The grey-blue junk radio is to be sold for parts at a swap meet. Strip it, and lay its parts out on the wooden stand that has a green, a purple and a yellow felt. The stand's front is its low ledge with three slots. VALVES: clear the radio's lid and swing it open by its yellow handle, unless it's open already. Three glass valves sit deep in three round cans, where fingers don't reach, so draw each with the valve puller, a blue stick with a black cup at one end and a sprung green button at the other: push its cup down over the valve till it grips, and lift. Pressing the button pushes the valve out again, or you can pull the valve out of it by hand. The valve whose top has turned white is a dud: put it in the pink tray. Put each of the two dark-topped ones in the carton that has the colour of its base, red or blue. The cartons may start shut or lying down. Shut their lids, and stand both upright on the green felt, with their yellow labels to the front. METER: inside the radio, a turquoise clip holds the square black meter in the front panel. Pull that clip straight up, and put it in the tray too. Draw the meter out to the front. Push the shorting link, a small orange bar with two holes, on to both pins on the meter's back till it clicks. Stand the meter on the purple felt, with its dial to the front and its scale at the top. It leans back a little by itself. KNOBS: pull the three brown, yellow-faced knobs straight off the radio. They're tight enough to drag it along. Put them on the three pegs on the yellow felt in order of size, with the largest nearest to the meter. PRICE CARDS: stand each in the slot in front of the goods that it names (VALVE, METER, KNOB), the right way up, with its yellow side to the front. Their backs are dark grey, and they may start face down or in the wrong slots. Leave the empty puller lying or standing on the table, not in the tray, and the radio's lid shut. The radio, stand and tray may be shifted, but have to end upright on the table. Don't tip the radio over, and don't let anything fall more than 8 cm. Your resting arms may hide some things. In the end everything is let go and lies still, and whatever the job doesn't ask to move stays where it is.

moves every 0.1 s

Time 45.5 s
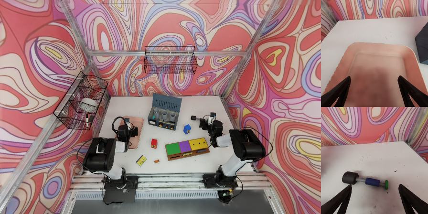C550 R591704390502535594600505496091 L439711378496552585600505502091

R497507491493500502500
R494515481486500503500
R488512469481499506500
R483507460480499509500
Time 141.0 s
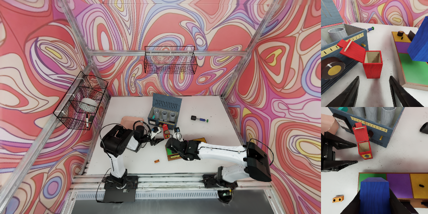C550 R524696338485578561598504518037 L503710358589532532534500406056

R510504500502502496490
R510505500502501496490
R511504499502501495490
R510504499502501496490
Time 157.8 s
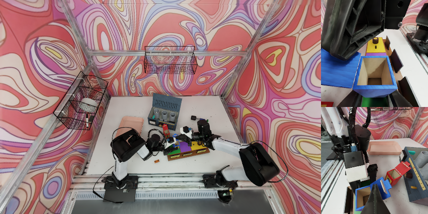C550 R525689342405531508509502600000 L528709337594531517518501402039

L500500500500500500522
L500500500500500500516
hold
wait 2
R508500494498499498500
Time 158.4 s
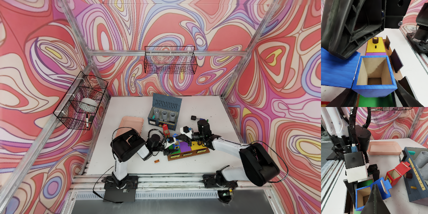C550 R525689342405531508509502600000 L528709337593531517518501402056

R516500488496498497500
R525497486491500497514
R529496485487502497505
R531497492477508497500 L491497497499500501500
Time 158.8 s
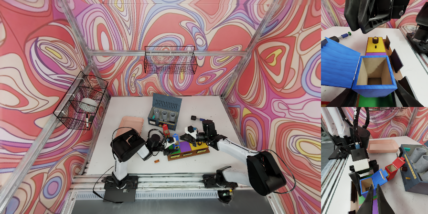C550 R533687341407534511514506599005 L528709337593531517518501402056

R530498500469512497500 L483494494498501502500
R528501511462518497507 L475488494
R526504518458522496507 L473482496
R526509520455525496507 L478484498501501499500
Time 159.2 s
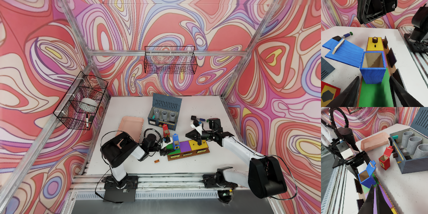C550 R542686346410540518533533589006 L521704336593531518519500402056

R527513522454528495505 L484488497501502499500
R528514523454530495506 L491495496
R528514524455531495500 L495499498
R529514525456532496506 L497500499
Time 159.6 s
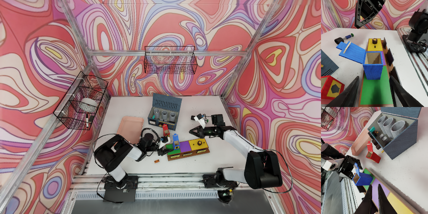C550 R551688354418552525556561557013 L518702335594531517518500402056

R529514524456533496500 L498500499
R530514523457534497506 L498500500
R530513523458534497500 L498499500
R531513523459535497505
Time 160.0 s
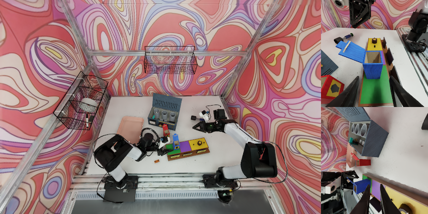C550 R559690363428563528568573510020 L518702335594531517517500402056

R530514522460536497500
R530514521460537498505
R531514520461538498500
R532514520461539497506
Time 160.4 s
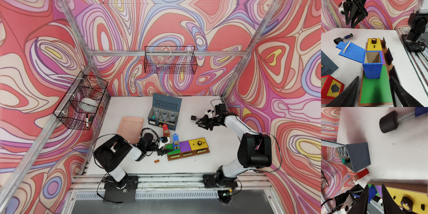C550 R568693372439574528564567462026 L518702335594531516517501401056

R532514520462539497500
R532514519463540496506
R532515517463541496500
R533515515464542496505
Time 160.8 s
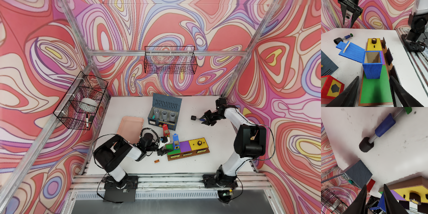C550 R575695380449582525546551427032 L518702335594531516517501401056

R533515514464542495500
R533515514465542495506
R532515513466542494505
R529514511469539495505
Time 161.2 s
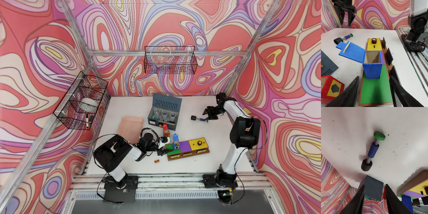C550 R584697390461590520513527405039 L518702335594531516517501401056

R527513509471536495500
R522516508475530496500
R519518509479525496500
R511522501483516497500
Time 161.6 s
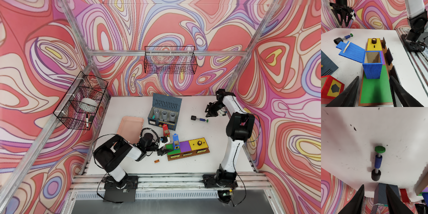C550 R591700399469594514482509402041 L518702335594531516517501401056

R506525495487509497500
R504520490489505497500
R503515490491503498500
R503514490492502498500
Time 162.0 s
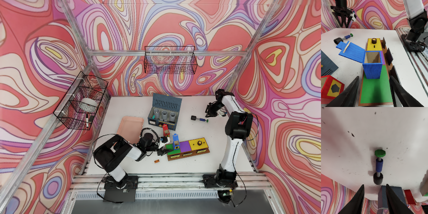C550 R592702399470595513477506403041 L518702335594531516517501401056

R503514490492501498500
R502514490492501498500
R502514490492501498500
R502512490493501499500
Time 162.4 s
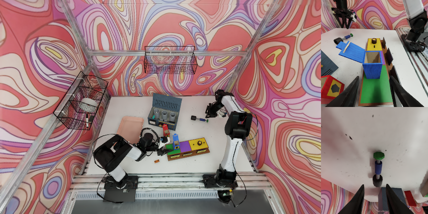C550 R593704398471595510476503403041 L518702335594531516517501401056

R502507492494500499500
R500502494497500500500
R500500497
hold
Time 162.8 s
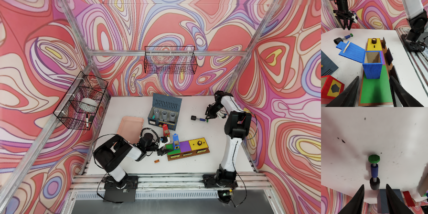C550 R593706397471596506476499403041 L518702335594531516517501401057

hold
R499498501
R499498501
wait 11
R498507505502500499500
R496516510503500499500
R494525509
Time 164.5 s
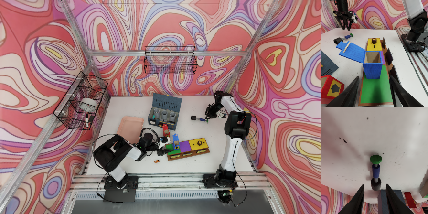C550 R593707398472596508476501403041 L518702335594531516517501401057

R490532506
R489534502499499500500
R490533500498499500500
R492529500
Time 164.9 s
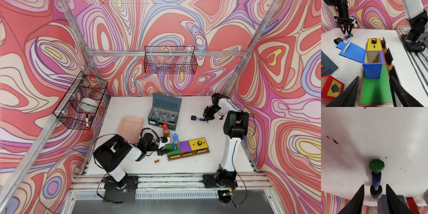C550 R590714398472596508477501403041 L518702335594531516517501401057

R493527499498500501500
R494521500
R495517500
R496514499
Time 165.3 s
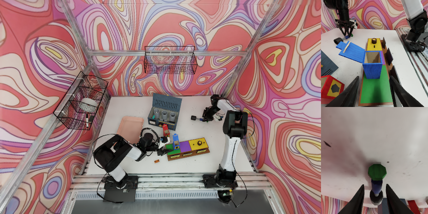C550 R590716398472596508476502403041 L518702335594531516517501401057

R496513498
R495513497497500500500
R495513497497500500500
R496511497
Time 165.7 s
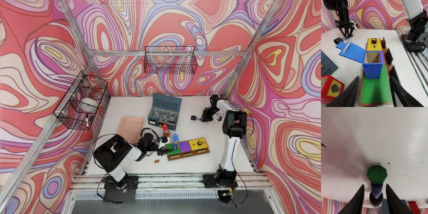C550 R589718398472596507477500403041 L518702335594531516517501401057

R498507498
R500502500
R501500500
hold
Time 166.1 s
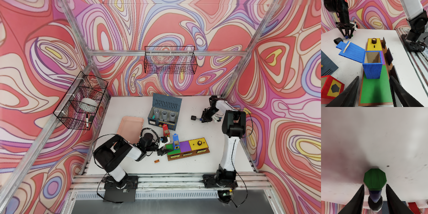C550 R589720398472596506477499403041 L518702335594531516517501401057

hold
hold
hold
R500499500500500500466
R500499500500500500466
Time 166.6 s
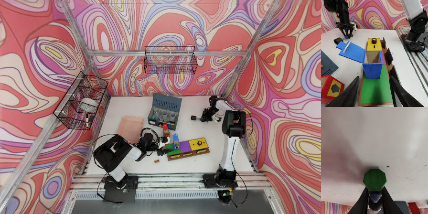C550 R589720398472596506477499403024 L518702335594531516517501401057

R500499500500500500484
R501499500500500500489
R500499500500500500489
R500499500500500500489
R500487496498500500490 L491505498499501504500
R499474492496500500490 L483510496497502508500
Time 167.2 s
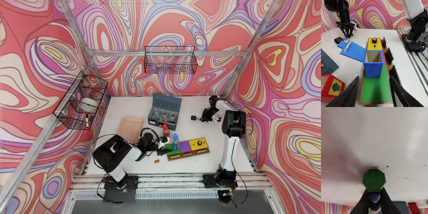C550 R589720398472596506476499403020 L517702335594531516517501401057

R494456497502492499490 L471507497496503511491
R488440505510484497490 L465505495495505512491
R476433507519472494490 L463501499495506512488
R466428506525463491490 L465499502495507511493
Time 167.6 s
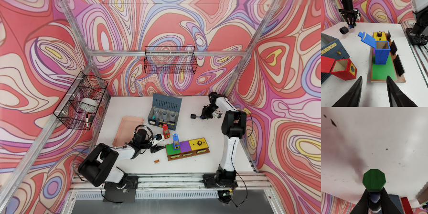C550 R585709398474596507491504400020 L505700339589541520521503402044

R461427507529458490490 L469494514495506511488
R461431508531457489490 L470492522495506511491
R463440510531458487490 L475488536494506510486
R464445512532458486490 L479487545493506509490
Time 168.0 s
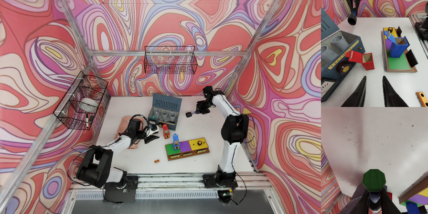C550 R571691398477595521534528410020 L495694354584549523523507403027

R462448512533458485490 L488490552490506507487
R461448514535459485490 L493490553490505505491
R461448515536459485490 L501491553490505503490
R460446517538460485490 L505492553490504502494
